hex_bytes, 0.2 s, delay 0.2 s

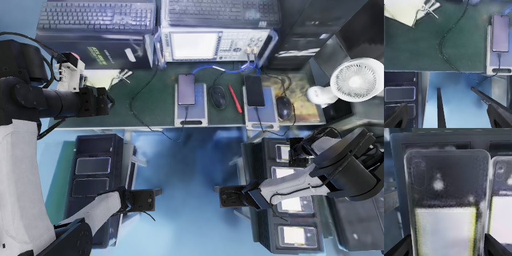R 483 795 130, 22 97 5, -4 6 -100, 80. L -263 447 213, 11 90 43, 99 -15 5, 92. Camera 997, 2 95 30, 100 -2 0

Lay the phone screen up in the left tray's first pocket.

7747CA6C08FF77879D4257B686C88D75584074D000
